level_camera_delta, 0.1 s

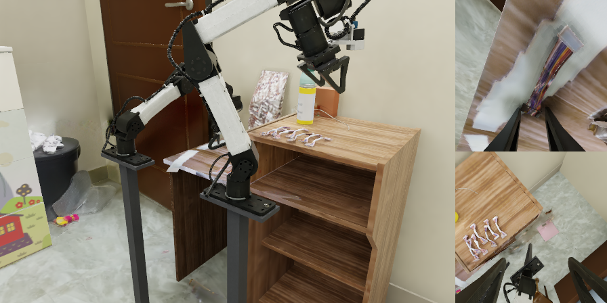R 243 129 809, 48 88 9, 19 0 -98, 94. L -21 510 1497, -1 100 -1, 99 1 -10, 36. Camera 523, 0 35 94, 100 0 0

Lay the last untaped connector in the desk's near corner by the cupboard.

R500500500500500500500 L500500500500500500493
